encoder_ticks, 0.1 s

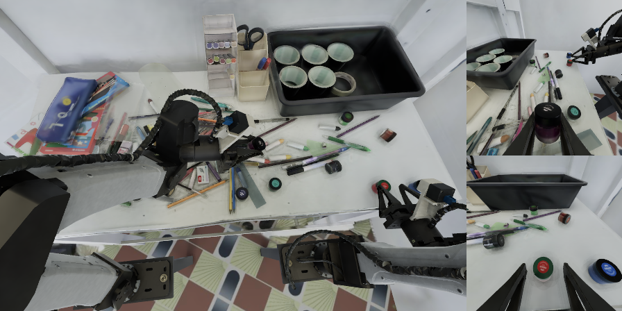R joints -95 97 29 -28 -70 -97, 141 -429 46, 94 -5 -34, -5 -100 1, 55. L joints -32 97 35 37 50 18, 257 -85 117, 9 -96 -27, -100 -10 2, 32. Camera 47 -2 564, 39 -7 -92, -10 -99 3
970,3147,2379,1725,1256,950,55,1680,3148,2446,2467,2613,2256,32

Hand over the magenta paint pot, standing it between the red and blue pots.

1052,3059,2467,1391,1304,942,56,1680,3148,2446,2466,2613,2256,26
